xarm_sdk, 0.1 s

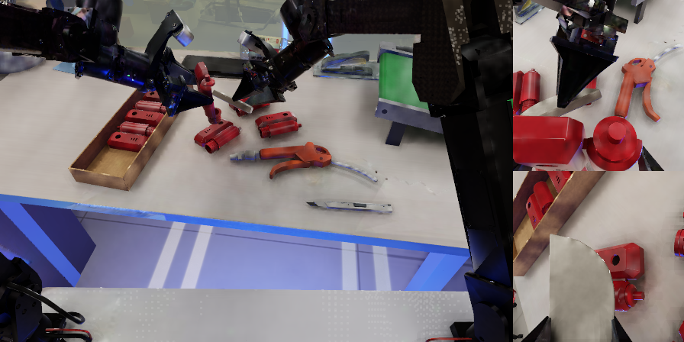R 425 32 93, -1 75 -66, 56 -54 -63, 39. L 365 100 161, 33 -78 -53, -92 -39 0, 67. Camera -143 -15 491, 69 3 -73, 2 -100 -2
right.set_servo_cartesian([424.7, 32.1, 93.4, -136.4, -24.7, 24.8])
right.set_gripper_position(375)
left.set_servo_cartesian([365.4, 100.4, 161.3, -179.5, -58.3, -67.7])
left.set_gripper_position(652)

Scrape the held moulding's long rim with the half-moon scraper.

right.set_servo_cartesian([424.8, 41.2, 108.0, -135.0, -26.9, 24.6])
right.set_gripper_position(0)
left.set_servo_cartesian([365.4, 100.5, 161.1, -179.4, -58.3, -67.8])
left.set_gripper_position(260)
